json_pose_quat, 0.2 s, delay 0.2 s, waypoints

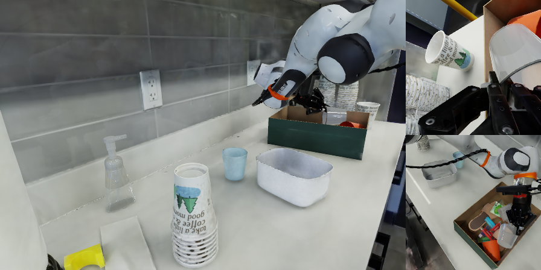R 575 -508 120, -52 -71 -47, -24 65 -72, 6. Camera 84 534 373, 75 -58 -32, -62 -79 -4
{"arm": {"position": [0.575, -0.508, 0.120], "rotation": [0.300, -0.004, -0.858, 0.416], "gripper": 0.006}}

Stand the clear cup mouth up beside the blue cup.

{"arm": {"position": [0.577, -0.508, 0.122], "rotation": [0.302, -0.008, -0.858, 0.415], "gripper": 0.000}}
